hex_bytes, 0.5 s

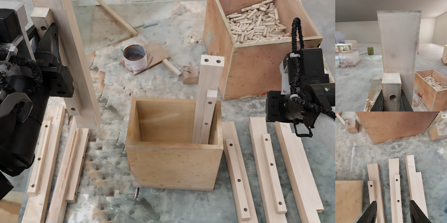R 266 649 494, 2 83 56, 100 1 -5, 46. L -176 323 386, 8 -17 98, 100 0 -8, 19. Camera 882, 0 80 60, 100 0 0

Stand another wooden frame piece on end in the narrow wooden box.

841895B418255557D081E800800800800800800FFF
